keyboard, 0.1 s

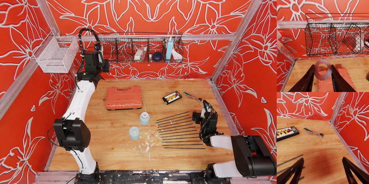R 418 786 494, 30 37 88, 95 -20 -25, 93. L -206 519 678, 5 34 94, 100 0 -6, 39. Camera 877, 0 76 65, 100 0 0

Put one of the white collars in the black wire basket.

L> a3 r1 w14 x6
